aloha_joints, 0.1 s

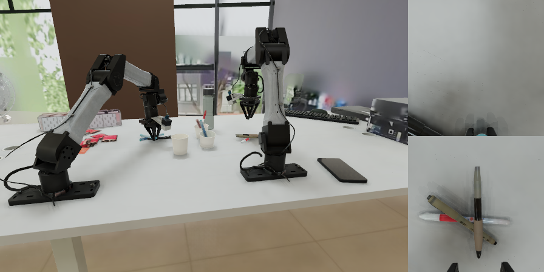R joints -9 111 95 -74 1 -54, 361 -367 106, -1 -1 -100, 71 -70 0, 36. L joints -30 141 122 -74 6 112, 393 65 17, -9 -6 -99, -61 79 1, 12. Camera -580 22 329, 94 -18 -31, -18 -98 0
[-0.522, 2.459, 2.128, -1.291, 0.109, 1.958, 0.13, -0.150, 1.936, 1.651, -1.291, 0.011, -0.950, 0.38]

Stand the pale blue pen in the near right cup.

[-0.522, 2.459, 2.154, -1.289, 0.108, 1.958, 0.00, -0.104, 1.983, 1.609, -1.196, -0.008, -0.923, 0.38]
